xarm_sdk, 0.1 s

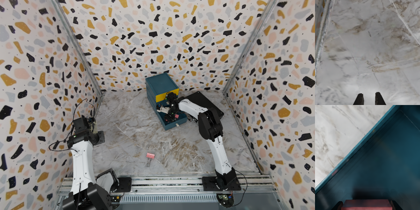R 437 -23 40, 13 31 -94, 93 -37 0, 48. L 214 398 163, 44 12 -89, 26 -96 0, 11. Camera -123 51 877, 64 0 -77, -1 -100 -1
right.set_servo_cartesian([436.6, -23.4, 40.0, 179.8, -19.4, 68.4])
right.set_gripper_position(461)
left.set_servo_cartesian([214.0, 397.6, 163.3, -179.9, -27.0, 15.2])
left.set_gripper_position(107)

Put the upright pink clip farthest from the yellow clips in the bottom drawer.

right.set_servo_cartesian([433.7, -25.7, 39.6, 180.5, -18.6, 68.2])
right.set_gripper_position(620)
left.set_servo_cartesian([214.0, 397.5, 163.3, -179.9, -27.1, 15.1])
left.set_gripper_position(100)
